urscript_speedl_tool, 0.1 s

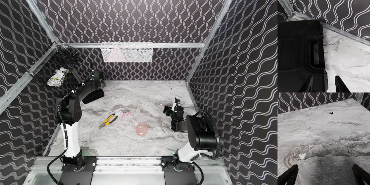R 269 746 443, 7 47 88, 98 13 -15, 93. L -353 680 631, -31 71 63, 89 -1 45, 40. Camera 799, 0 78 63, 100 0 0

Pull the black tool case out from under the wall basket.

speedl(in_tool([0.000, 0.000, 0.000, 0.00, 0.00, 0.00]), a=5) # right
rq_move(0) # right
speedl(in_tool([0.043, 0.025, 0.062, 0.00, -0.03, -0.08]), a=5) # left
rq_move(147) # left
